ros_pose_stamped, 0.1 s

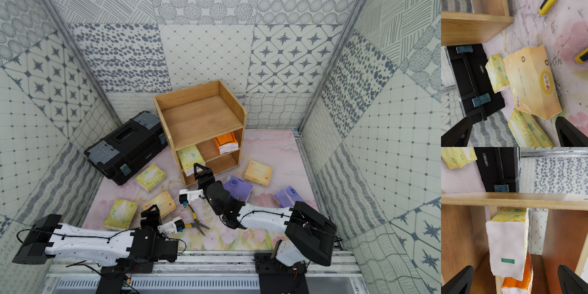R 290 26 214, 85 51 -14, 12 7 99, 90. L 146 196 114, 81 14 -56, -56 -8 -83, 90. Camera -107 -65 881, 63 0 -78, 0 -100 0
right_pose: {position: {x: 0.2899, y: 0.0258, z: 0.2144}, orientation: {x: 0.371, y: 0.658, z: 0.571, w: 0.321}}
right_gripper: {position: 0.0896}
left_pose: {position: {x: 0.1459, y: 0.1957, z: 0.1139}, orientation: {x: -0.672, y: 0.574, z: -0.300, w: 0.358}}
left_gripper: {position: 0.0902}

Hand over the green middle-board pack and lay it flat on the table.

right_pose: {position: {x: 0.2910, y: 0.0239, z: 0.2108}, orientation: {x: 0.374, y: 0.663, z: 0.563, w: 0.322}}
right_gripper: {position: 0.0908}
left_pose: {position: {x: 0.1459, y: 0.1958, z: 0.1139}, orientation: {x: -0.672, y: 0.575, z: -0.299, w: 0.359}}
left_gripper: {position: 0.0906}
